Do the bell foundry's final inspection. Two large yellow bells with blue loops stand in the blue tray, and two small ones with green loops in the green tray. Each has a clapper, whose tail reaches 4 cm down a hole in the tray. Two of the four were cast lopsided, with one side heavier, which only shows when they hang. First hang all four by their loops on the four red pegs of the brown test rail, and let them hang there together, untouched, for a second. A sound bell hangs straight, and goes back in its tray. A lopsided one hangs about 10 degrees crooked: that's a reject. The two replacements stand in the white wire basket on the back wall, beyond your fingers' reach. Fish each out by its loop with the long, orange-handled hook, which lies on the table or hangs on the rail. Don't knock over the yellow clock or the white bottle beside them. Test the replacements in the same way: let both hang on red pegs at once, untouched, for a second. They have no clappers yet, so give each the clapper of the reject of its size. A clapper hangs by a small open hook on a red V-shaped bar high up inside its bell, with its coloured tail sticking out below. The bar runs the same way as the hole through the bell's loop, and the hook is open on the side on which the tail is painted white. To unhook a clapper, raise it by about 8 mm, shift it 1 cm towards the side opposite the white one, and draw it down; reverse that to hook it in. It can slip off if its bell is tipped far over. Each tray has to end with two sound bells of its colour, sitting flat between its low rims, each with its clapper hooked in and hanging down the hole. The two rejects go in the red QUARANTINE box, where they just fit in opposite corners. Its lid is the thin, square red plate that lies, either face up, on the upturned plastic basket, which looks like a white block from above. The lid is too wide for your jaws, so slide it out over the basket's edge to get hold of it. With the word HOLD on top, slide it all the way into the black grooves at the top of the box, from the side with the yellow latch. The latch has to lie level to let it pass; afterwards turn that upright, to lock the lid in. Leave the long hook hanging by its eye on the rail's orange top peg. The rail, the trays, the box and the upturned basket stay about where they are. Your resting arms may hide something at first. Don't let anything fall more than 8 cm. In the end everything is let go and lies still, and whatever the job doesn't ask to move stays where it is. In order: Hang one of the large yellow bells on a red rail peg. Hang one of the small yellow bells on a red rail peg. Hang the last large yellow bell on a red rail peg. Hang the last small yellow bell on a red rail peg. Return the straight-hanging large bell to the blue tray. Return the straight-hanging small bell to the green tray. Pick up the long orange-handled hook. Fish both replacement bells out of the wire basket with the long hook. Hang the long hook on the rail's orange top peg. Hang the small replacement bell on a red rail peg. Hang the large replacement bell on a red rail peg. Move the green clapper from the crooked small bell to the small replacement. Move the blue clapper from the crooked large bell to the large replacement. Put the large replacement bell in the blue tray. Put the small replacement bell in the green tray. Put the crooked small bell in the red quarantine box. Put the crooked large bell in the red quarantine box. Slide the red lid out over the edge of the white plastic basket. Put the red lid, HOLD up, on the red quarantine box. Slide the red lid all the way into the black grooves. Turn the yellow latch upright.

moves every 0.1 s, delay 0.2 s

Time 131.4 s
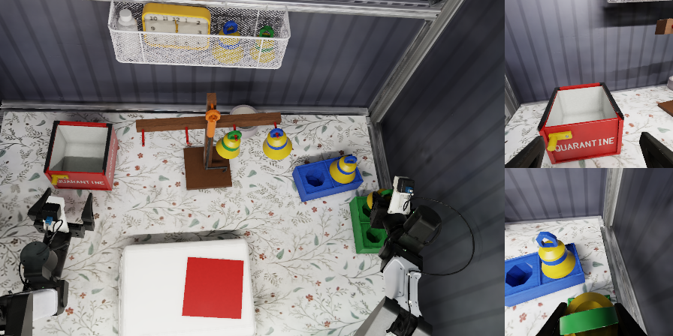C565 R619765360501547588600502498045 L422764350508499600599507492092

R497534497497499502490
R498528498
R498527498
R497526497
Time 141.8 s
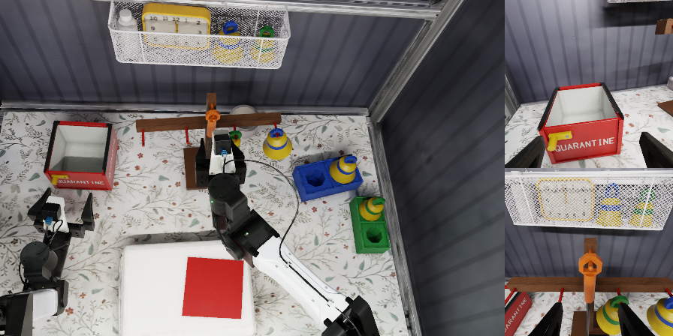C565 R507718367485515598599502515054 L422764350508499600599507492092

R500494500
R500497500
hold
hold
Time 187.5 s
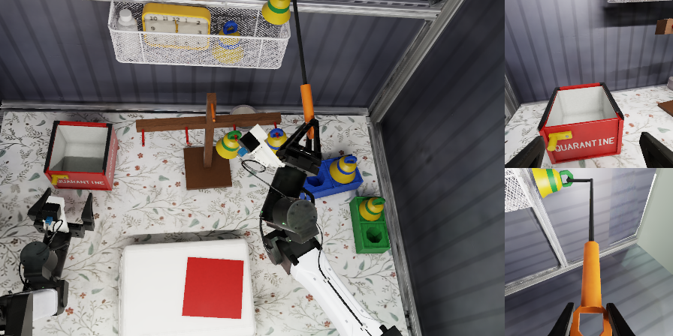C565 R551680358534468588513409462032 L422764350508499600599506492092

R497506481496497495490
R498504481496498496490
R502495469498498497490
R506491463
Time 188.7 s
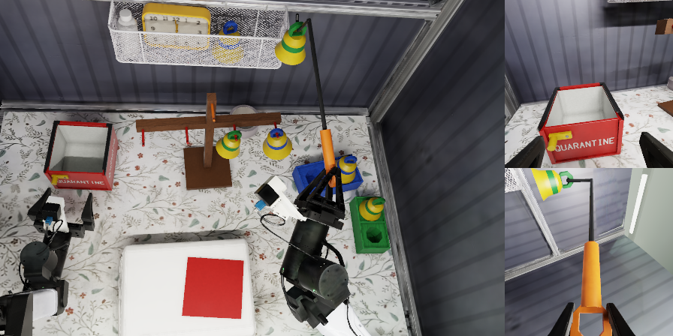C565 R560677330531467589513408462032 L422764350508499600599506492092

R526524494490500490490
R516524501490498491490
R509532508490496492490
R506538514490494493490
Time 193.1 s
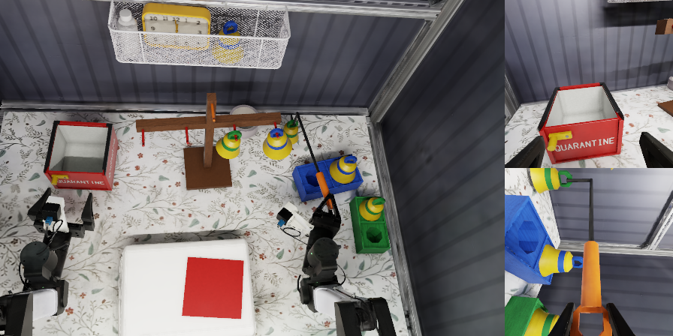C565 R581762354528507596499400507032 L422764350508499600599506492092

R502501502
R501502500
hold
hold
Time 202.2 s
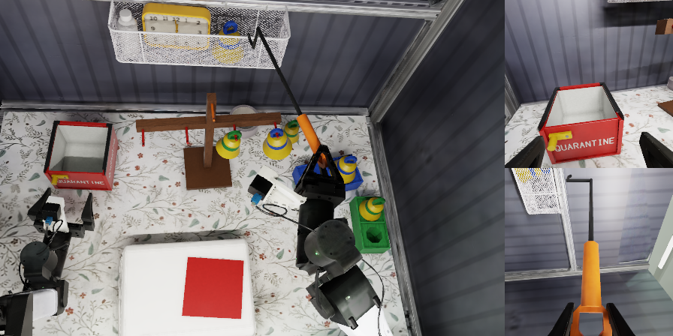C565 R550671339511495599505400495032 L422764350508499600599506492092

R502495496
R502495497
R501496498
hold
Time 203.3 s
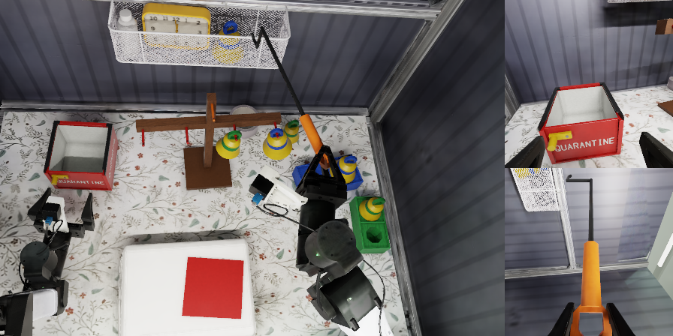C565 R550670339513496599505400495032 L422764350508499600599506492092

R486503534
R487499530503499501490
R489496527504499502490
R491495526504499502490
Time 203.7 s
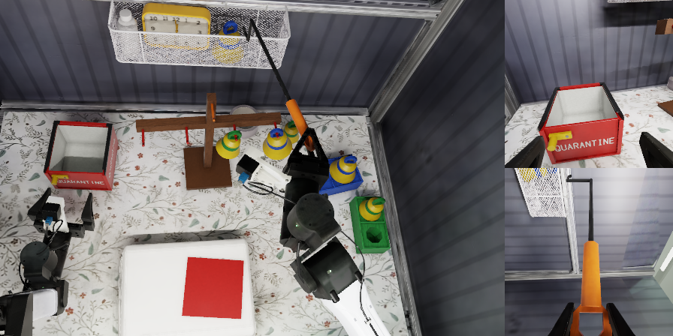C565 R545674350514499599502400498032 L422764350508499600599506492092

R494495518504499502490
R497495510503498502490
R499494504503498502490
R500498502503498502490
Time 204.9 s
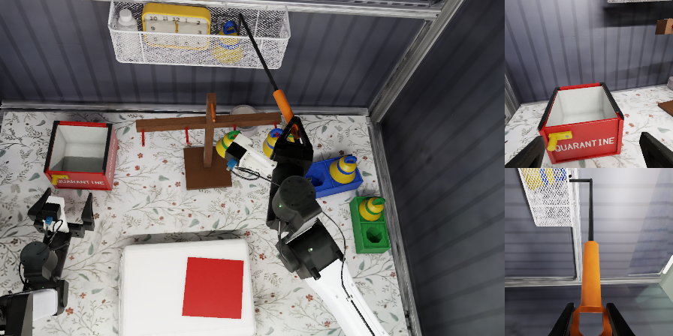C565 R541679357514499599501400499032 L422764350508499600599506492092

R501506503494499499490
R500509504494499499490
R500510505495499500490
R499510505496499500490
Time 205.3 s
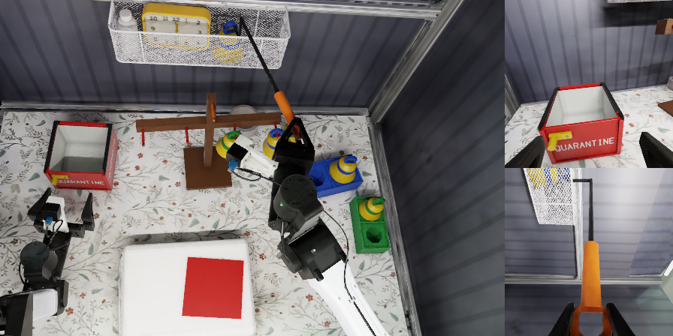C565 R542679357514502599499400502032 L422764350508499600599506492092

R499508505497499501490
R499505505
R500503504
R500503503
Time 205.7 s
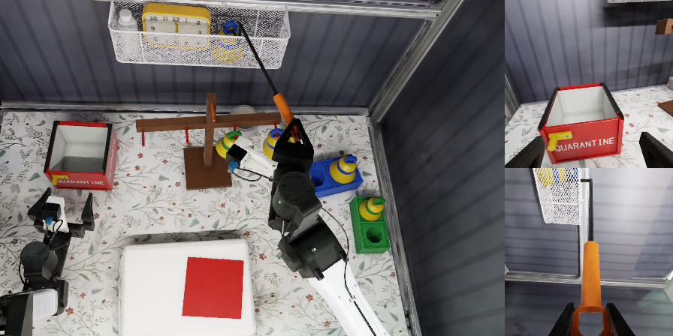C565 R542681357514505599498400506032 L422764350508499600599506492092

R500501502
hold
hold
hold
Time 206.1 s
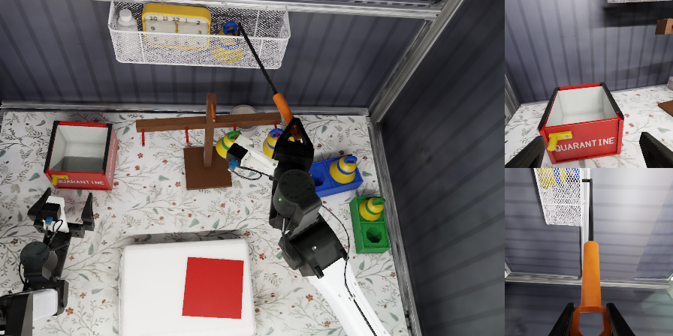C565 R542682358513506599499400506032 L422764350508499600599506492092

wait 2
R500500502
R499501504
R498501505
R498501505
R498499505
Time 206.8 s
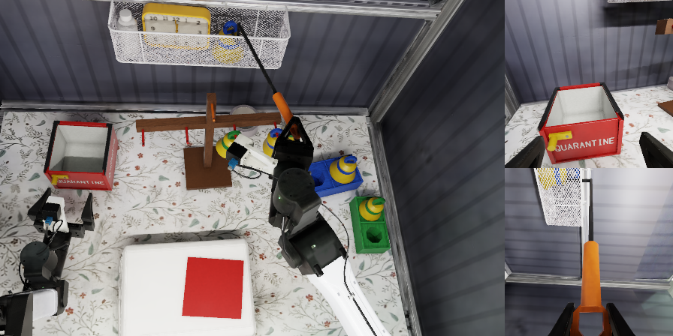C565 R541682359513507599499400507032 L422764350508499600599506492092

R498498504
R498499505
R498499505
R498499505
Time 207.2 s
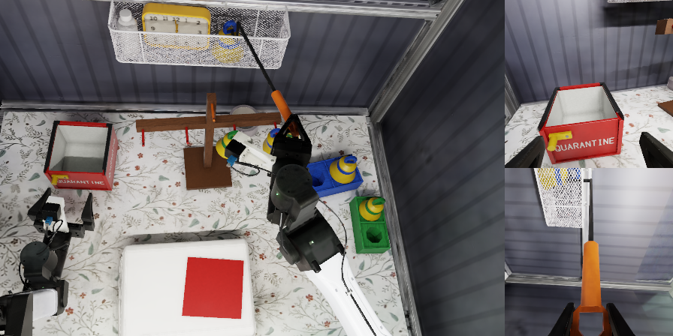C565 R541682360513507599499400507032 L422764350508499600599506492092

R497500505
R497499505
R497499505
R497498505
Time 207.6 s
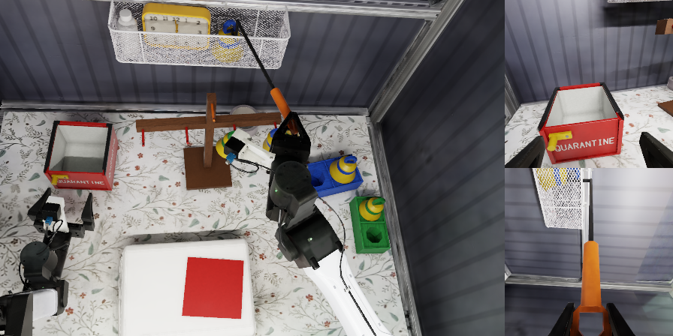C565 R541682361513507599499400507032 L422764350508499600599506492092

R498498504
R498498504
R498498504
R498498504
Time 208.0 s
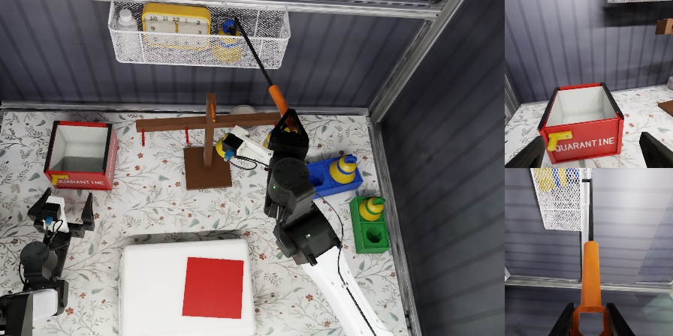C565 R540682363513507599500400507032 L422764350508499600599506492092

R498498504
R498499504
R498499505
R498500505
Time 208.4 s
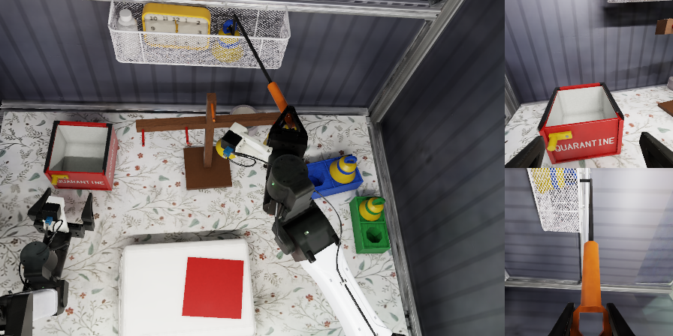C565 R539681364513506599500400506032 L422764350508499600599506492092

R498501505
R499501503
hold
hold
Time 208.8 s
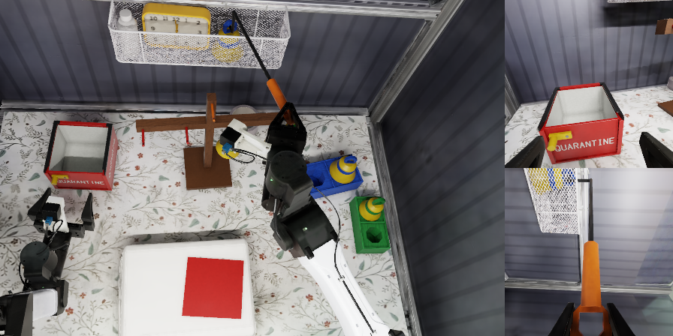C565 R539681366513506599500400506032 L422764350508499600599506492092

hold
R499494500
R500487500
R499494498504499500490
R500505495506499501490
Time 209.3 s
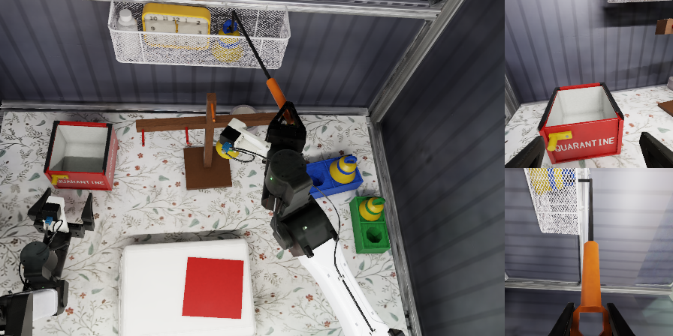C565 R538679366513506599500400506032 L422764350508499600599506492092

R500512494508499502490
R501502493509499503490
R502497492509499503490
R502496493509500503490
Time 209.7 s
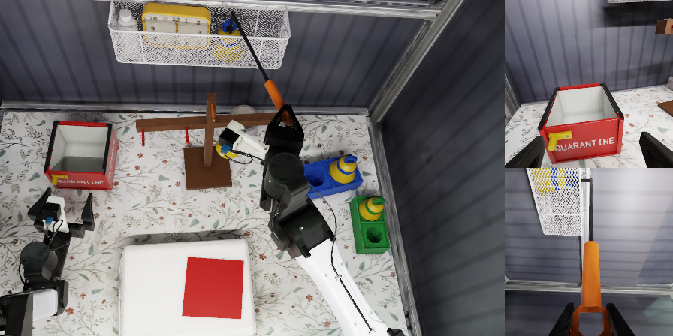C565 R538684366512504599501400504032 L422764350508499600599506492092

R503497491509500503490
R504497491509500503490
R505496490510500503490
R505494491509500503490
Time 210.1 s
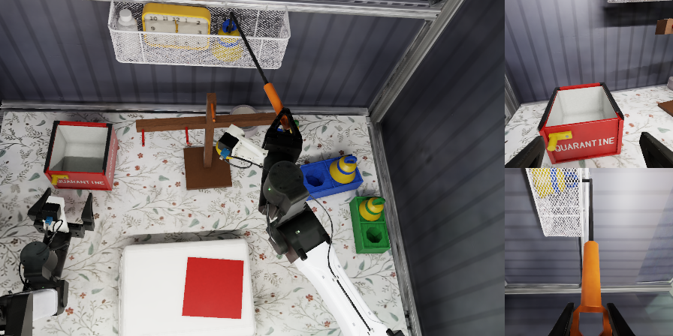C565 R538687366512500599502400499032 L422764350508499600599506492092

R504491492508500502490
R503489492506500502490
R503490492505500501490
R503492492504500501490
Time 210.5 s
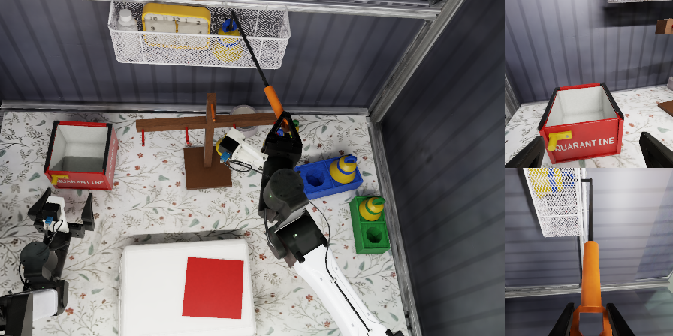C565 R538688365512496599504400495032 L422764350508499600599506492092

R503492492504500501490
R503492492504500501490
R503492493504500501490
R502492495503500501490
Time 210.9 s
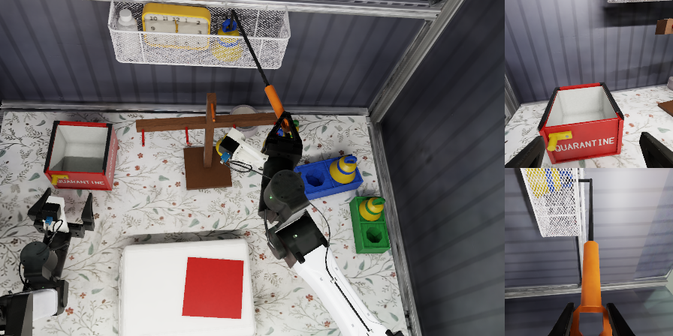C565 R539688365512495599504400494032 L422764350508499600599506492092

R501493497503500502490
R500493498502500502490
R500494498502500502490
R500494498
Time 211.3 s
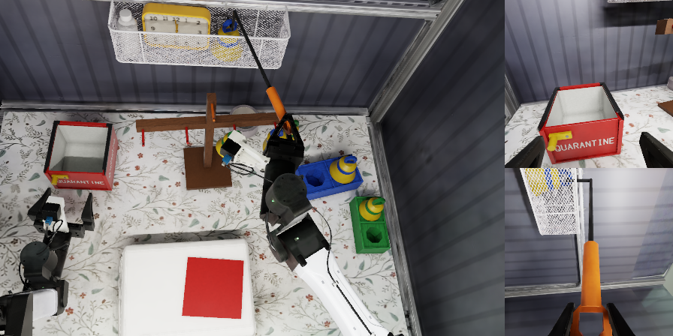C565 R539687364512494599503400493032 L422764350508499600599506492092

R500494498
R500495499
R501496499
R501496499
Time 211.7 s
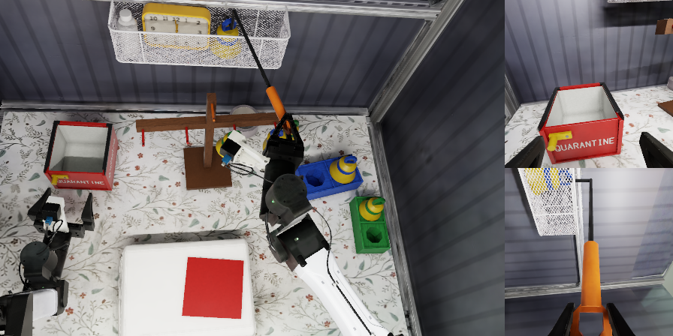C565 R539687364512493599504400493032 L422764350508499600599506492092

R501497500
R500497500
R500497500
R500497500
R500497500
R500497500
R500498500
hold
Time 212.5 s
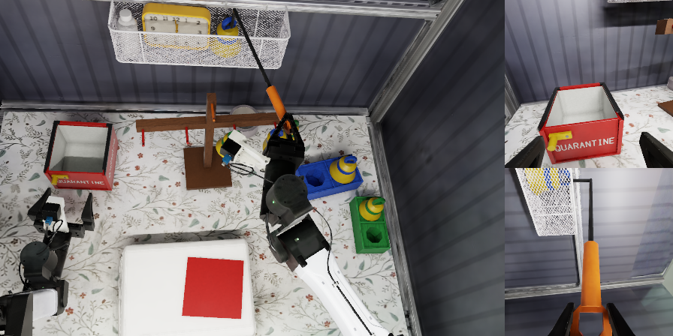C565 R539686364512493599505400492032 L422764350508499600599506492092

hold
hold
R500498501504500502490
R499495501508500503490
R499493501512500505490
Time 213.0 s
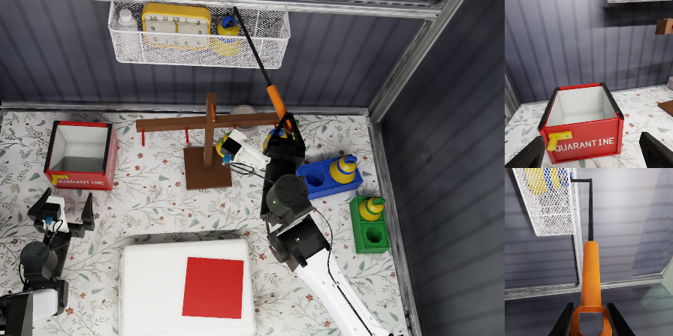C565 R539685363512492599505401491032 L422764350508499600599506492092

R498496502513500504490
R498500503512500503490
R497500504512500503490
R495501506512500503490
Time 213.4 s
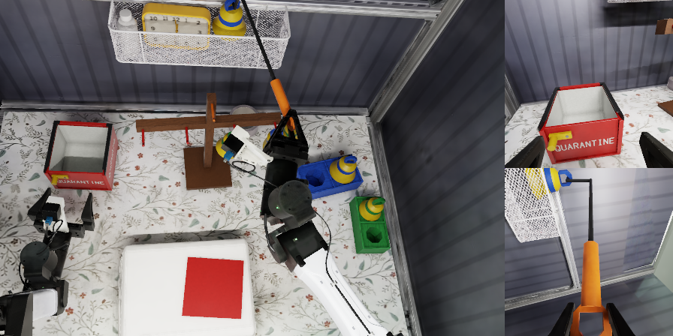C565 R540680362514479597513404477032 L422764350508499600599506492092

R494504507511500502490
R493510509506500499490
R493515509501500497490
R493517509498500495490
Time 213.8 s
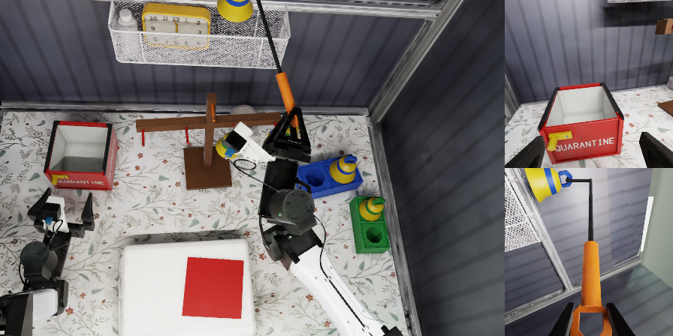C565 R541675362517466593521409463032 L422764350508499600599506492092

R493520509496499495490
R498521497495499494490
R503521483493499493490
R503517483494499494490
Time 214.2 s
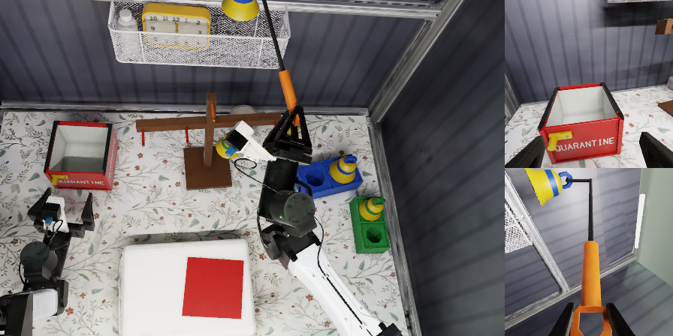C565 R541675361517464592522411460032 L422764350508499600599506492092

R508503472496499496490
R512497466498500497490
R513503465496500496490
R513506464494500496490
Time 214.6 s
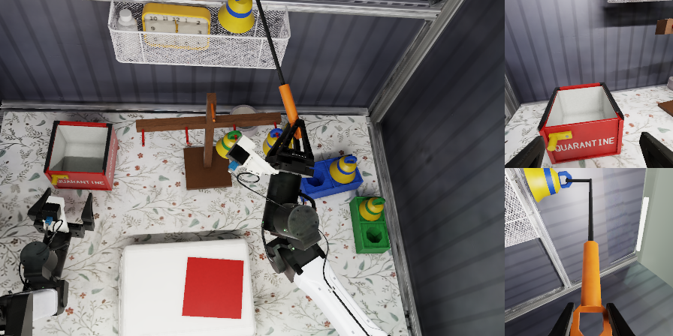C565 R543676353515465593520409463032 L422764350508499600599506492092

R511510466493500496490
R507514471491500495490
R496513473489497495490
R486511474487494495490
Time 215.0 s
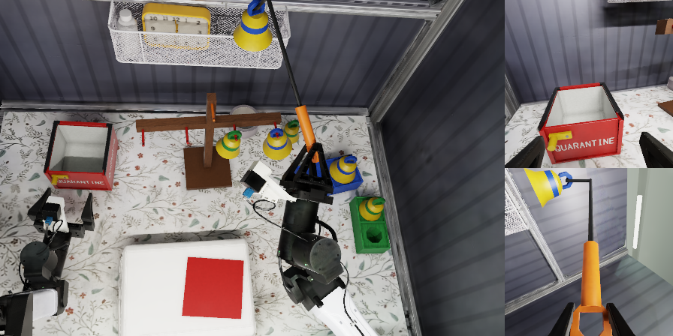C565 R549672339515464592523411461032 L422764350508499600599506492092

R474510478485490495490
R468506482485489496490
R465502483486489499490
R463503483486489500490
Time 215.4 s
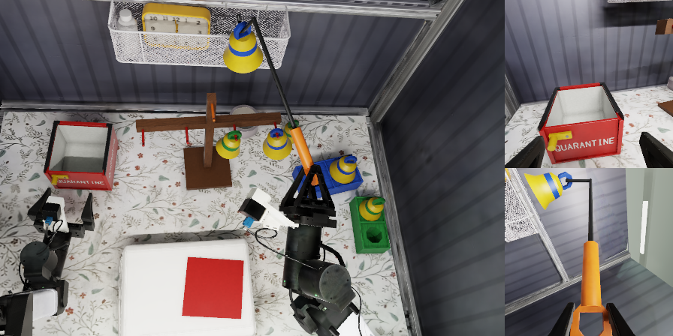C565 R544670329505471596526408471032 L422764350508499600599506492092

R469507488487492499490
R468513488487495498490
R466518486487498497490
R471518489489500497490
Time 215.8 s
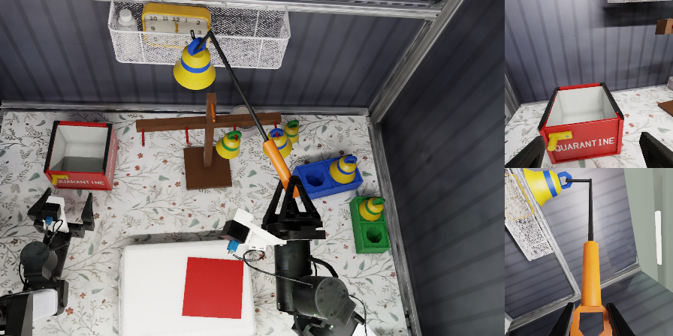C565 R534666321493478597534408482032 L422764350508499600599506492092

R474518488491503497490
R477518486491506498490
R476517481492507499490
R477517479493509499490
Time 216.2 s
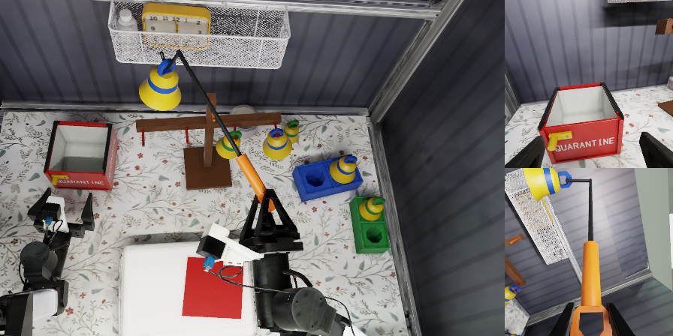C565 R523670315490487599535407491032 L422764350508499600599506492092

R482519479494510498490
R484522479494509496490
R490528481494505492490
R494533483494502487490
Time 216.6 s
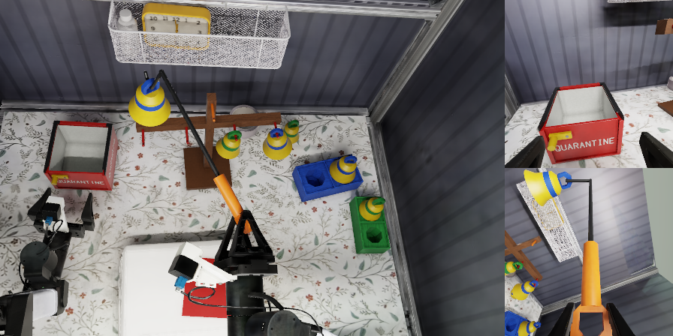C565 R516673306495492600538408494032 L422764350508499600599506492092

R499531488495499484490
R503526491497496484490
R505523495498494483490
R504526496498492482490
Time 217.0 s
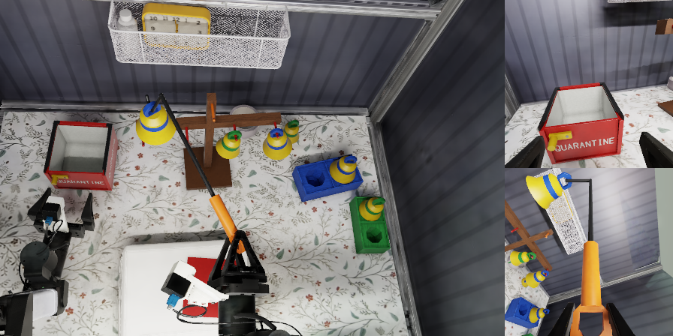C565 R516679302496497600533406499032 L422764350508499600599506492092

R499536495498490480490
R495546494497488479490
R488557494496489481490
R485562494495491484490
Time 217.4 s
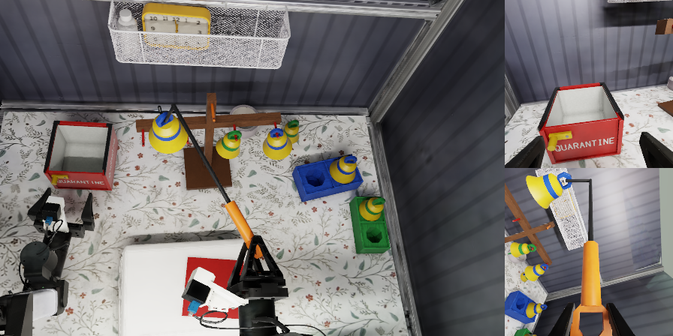C565 R523683300492499600528404501032 L422764350508499600599506492092

R484553496496494487490
R484550497495497490490
R488546497495500494490
R488547498495502497490
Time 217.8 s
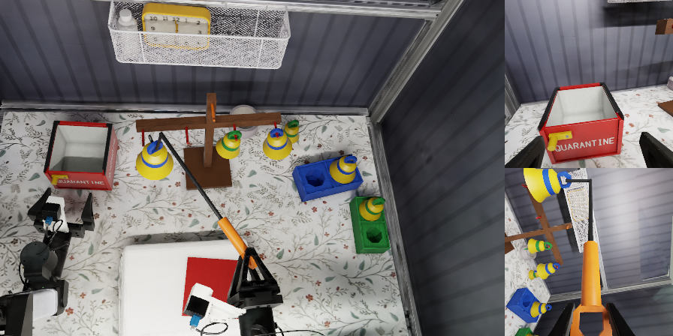C565 R520696299485503599521402506032 L422764350508499600599506492092

R489550498495503496490
R490553499495504496490
R492553499496505496490
R493557501497506496490
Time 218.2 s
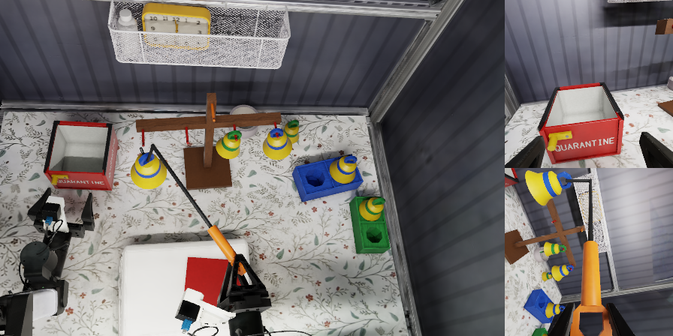C565 R516705298485507599526404511032 L422764350508499600599506492092

R494559503498506495490
R496555504499506494490
R497550506500506494490
R496544507501506496490
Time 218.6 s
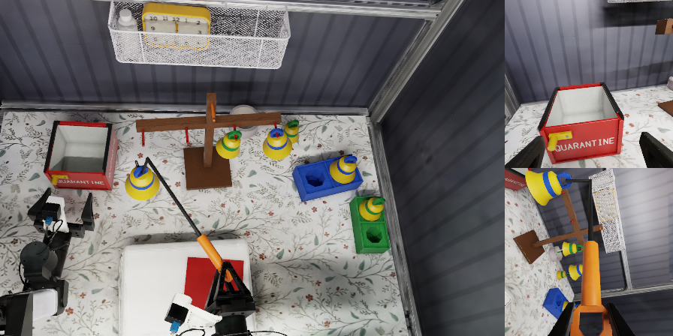C565 R511721298486512598526405515032 L422764350508499600599506492092

R497539508502506496490
R498535507502505495490
R499531507502504494490
R499529507502504493490
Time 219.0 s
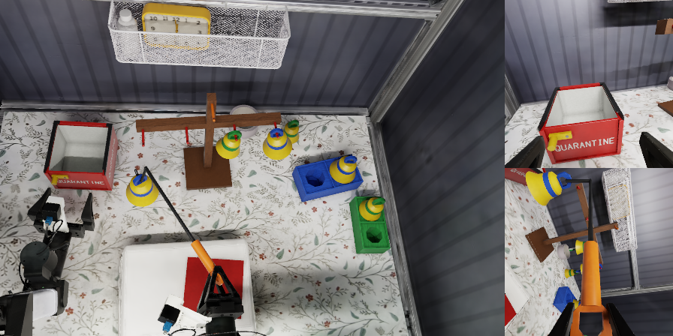C565 R508733299488512599526405515032 L422764350508499600599506492092

R499530507502504492490
R498531507502504492490
R499532507502504491490
R499532507502504491490
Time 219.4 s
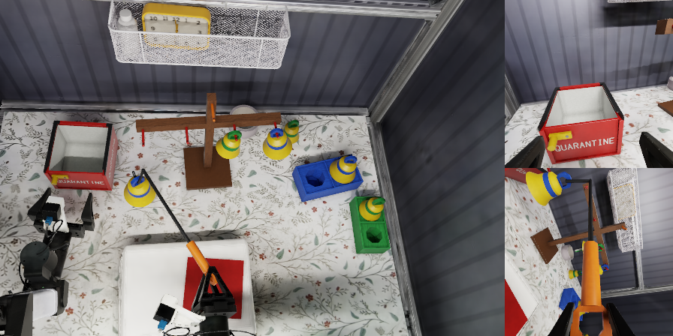C565 R505740301489511599527405514032 L422764350508499600599506492092

R499534507502504492490
R499535507501504492490
R502529506501503492490
R504526506499503494490
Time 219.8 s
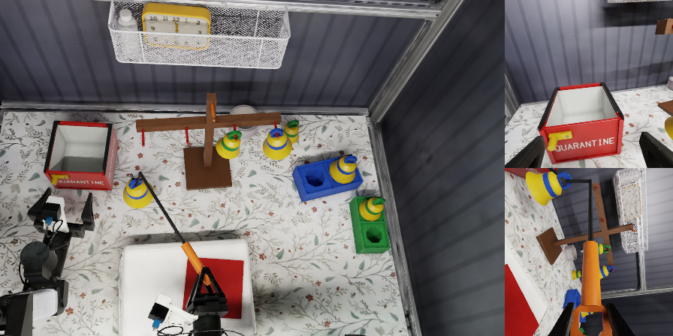C565 R502748302490510599525404512032 L422764350508499600599506492092

R507524506498503495490
R507525506497504496490
R507524505497503494490
R508523505495503494490
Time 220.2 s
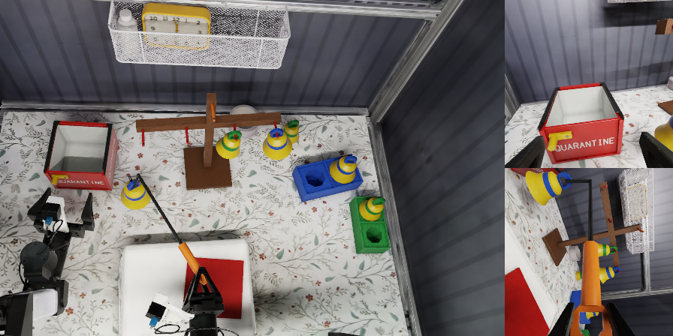C565 R501752303489511599527405514032 L422764350508499600599506492092

R509520505494503495490
R510518505494503495490
R510518505493503496490
R512518505492503496490
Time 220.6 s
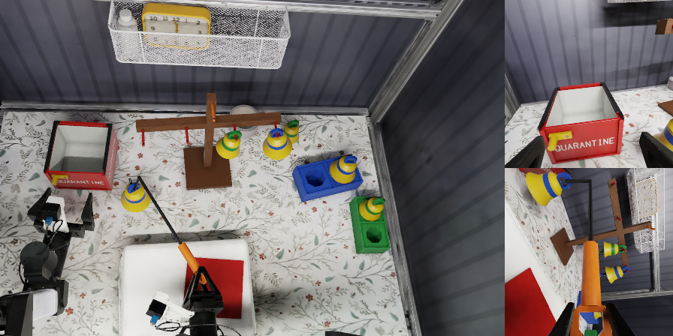C565 R501756304489516598529406519032 L422764350508499600599506492092

R512516505493503497490
R512513504495503496490
R512509502498504494490
R512505502499504494490
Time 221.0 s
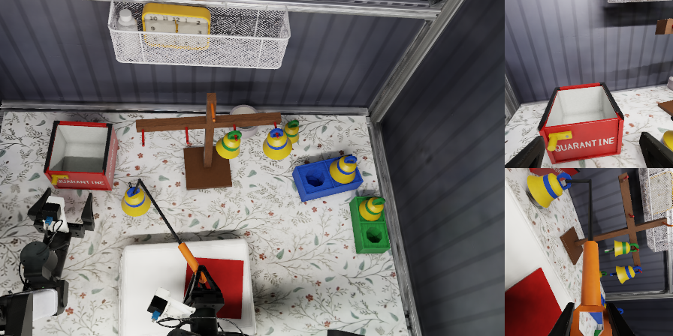C565 R501760305487524596531409527032 L422764350508499600599506492092

R512503502500504494490
R512503502501504493490
R512502502501504493490
R511501502502504494490
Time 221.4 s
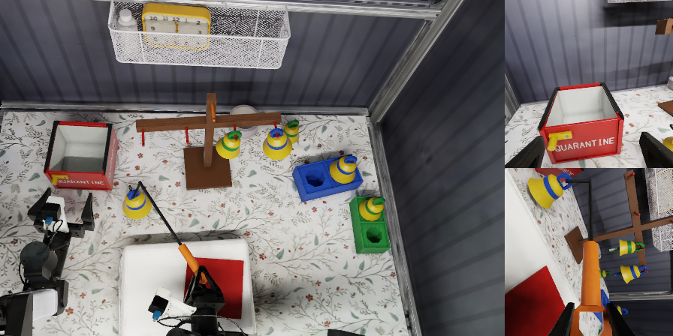C565 R501761305487526596531409528032 L422764350508499600599506492092

R510500502502504495490
R508498502502503497490
R505498501502503498490
R503498501
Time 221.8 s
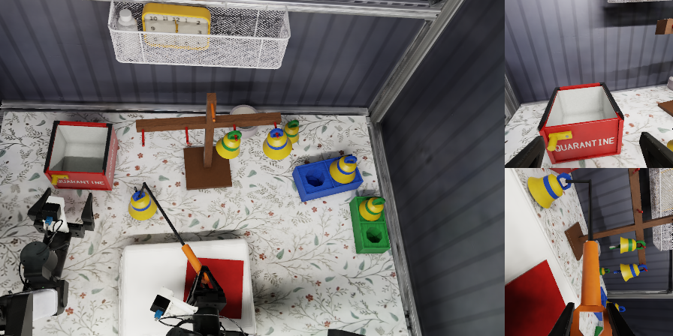C565 R503762306490526596527408528032 L422764350508499600599506492092

R501498500
hold
hold
hold
